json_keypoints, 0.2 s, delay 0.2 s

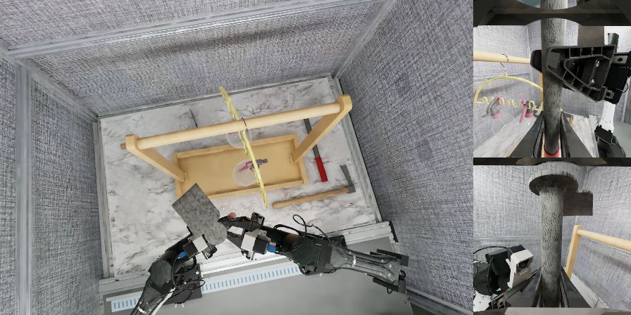R 169 58 520, 43 88 22, 88 -46 13, 21. L 174 48 443, 35 -89 29, -92 -38 -5, 22. Camera 179 16 1168, 22 -4 -97, -18 -98 0
{"right": {"points": [118.2, -47.0, 493.6, 151.2, 67.8, 517.6, 187.6, 48.7, 522.9]}, "left": {"points": [131.9, 154.6, 408.2, 154.6, 39.9, 442.2, 193.4, 55.9, 444.5]}}

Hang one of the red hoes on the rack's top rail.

{"right": {"points": [115.8, -52.9, 505.3, 157.4, 55.2, 538.1, 174.9, 45.9, 540.6]}, "left": {"points": [134.9, 152.2, 396.1, 146.0, 30.8, 422.3, 209.2, 56.0, 423.7]}}
